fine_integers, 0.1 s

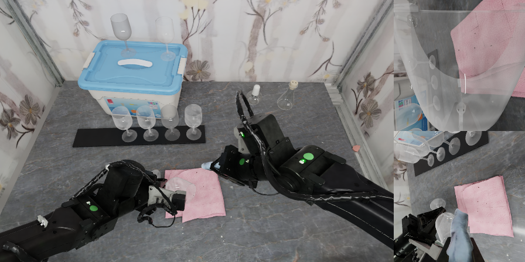R 266 -45 174, 34 56 -75, -8 -78 -62, 21. L 266 103 83, 60 -44 -67, -71 11 -70, 7. Camera -6 -2 712, 58 2 -81, 2 -100 -1
26617,-4542,17401,-24498,2500,-4020,2080,26588,10271,8284,-15888,21494,-11386,675

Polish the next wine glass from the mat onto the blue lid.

28037,-5383,14652,-26930,2566,-691,0,26125,11017,7696,-15594,19406,-10479,0
